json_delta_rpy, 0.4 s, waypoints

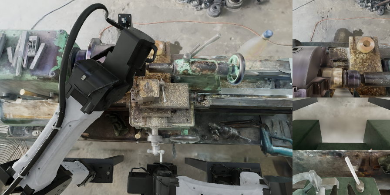R 33 7 1009, 16 -2 -99, 2 100 -1, 10. L 368 117 1264, 73 0 -69, -1 -100 -1, 24. Camera 102 52 1722, 28 2 -96, 2 -100 -2

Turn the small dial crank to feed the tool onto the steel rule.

{"right": {"grip": 0.09}, "left": {"position": {"x": -4.6, "y": 3.1, "z": -26.0}, "rotation": {"roll": 0.3, "pitch": 0.4, "yaw": -0.1}, "grip": 0.00}}
